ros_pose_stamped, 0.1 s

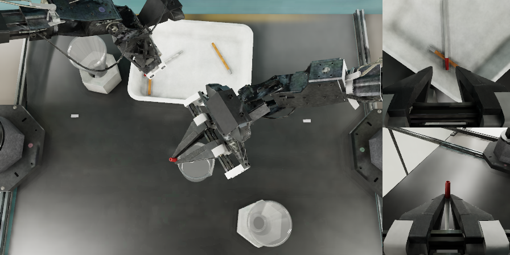R -52 27 215, -47 81 -36, 86 51 0, 5. L 209 113 85, 14 -19 -97, -81 -58 0, 30. Camera -161 -1 813, 26 1 -96, 2 -100 -1
right_pose: {position: {x: -0.0523, y: 0.0273, z: 0.2147}, orientation: {x: -0.409, y: -0.715, z: -0.283, w: 0.491}}
right_gripper: {position: 0.0053}
left_pose: {position: {x: 0.2088, y: 0.1125, z: 0.0854}, orientation: {x: 0.883, y: -0.453, z: 0.107, w: 0.054}}
left_gripper: {position: 0.0305}

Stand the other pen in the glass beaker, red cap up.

right_pose: {position: {x: -0.0525, y: 0.0271, z: 0.2133}, orientation: {x: -0.412, y: -0.713, z: -0.281, w: 0.493}}
right_gripper: {position: 0.0000}
left_pose: {position: {x: 0.2090, y: 0.1120, z: 0.0841}, orientation: {x: 0.883, y: -0.453, z: 0.108, w: 0.054}}
left_gripper: {position: 0.0296}
